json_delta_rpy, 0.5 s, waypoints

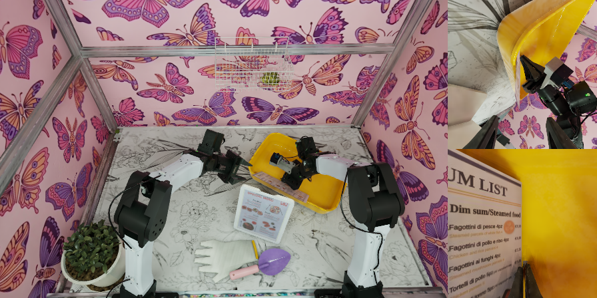R 430 -180 18, 27 33 -90, 83 -55 4, 0. L 395 -18 138, 12 -82 -57, 60 -39 69, 50. Camera -113 71 911, 62 -1 -79, -2 -100 0

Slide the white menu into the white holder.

{"right": {"position": {"x": -0.4, "y": -0.1, "z": 0.0}, "rotation": {"roll": 0.0, "pitch": 0.4, "yaw": -0.8}}, "left": {"position": {"x": 5.4, "y": -33.1, "z": -41.4}, "rotation": {"roll": -0.1, "pitch": 0.2, "yaw": -0.2}}}
